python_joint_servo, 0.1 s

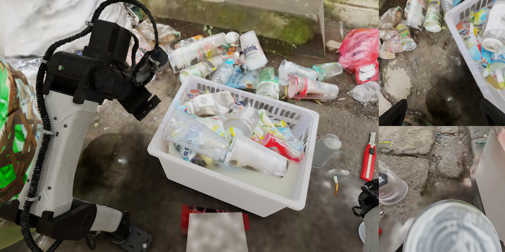R joints -19 99 70 -28 44 46, 353 -470 146, 15 -78 -60, -98 -20 2, 63. L joints 9 83 112 -86 2 33, 301 271 348, 54 5 -84, -33 -91 -27, 93. Camera 20 -15 832, 44 24 -87, 46 -89 -1
right.servo_j([-0.323, 1.735, 1.222, -0.487, 0.768, 0.803])
right.gripper.move(0.063)
left.servo_j([0.156, 1.448, 1.957, -1.504, 0.038, 0.567])
left.gripper.move(0.093)

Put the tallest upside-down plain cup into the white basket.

right.servo_j([-0.214, 1.557, 1.337, -0.694, 0.707, 0.714])
right.gripper.move(0.062)
left.gripper.move(0.094)
